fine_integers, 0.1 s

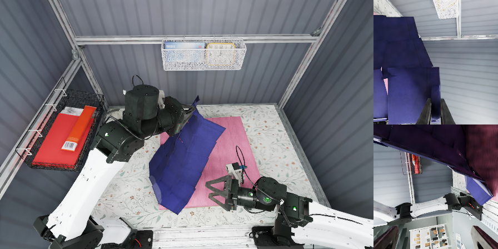R 103 -14 264, 27 94 -20, -6 -19 -98, 92. L 279 49 469, 61 -72 -33, 15 -30 94, 11. Camera -111 73 882, 63 -2 -78, -3 -100 0
10304,-1437,26432,-17536,2516,-2033,9169,27933,4915,46914,18431,5985,5241,1143

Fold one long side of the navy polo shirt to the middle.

10481,-1531,26528,-17408,2617,-2164,9218,27922,4916,47189,18381,5917,5249,0
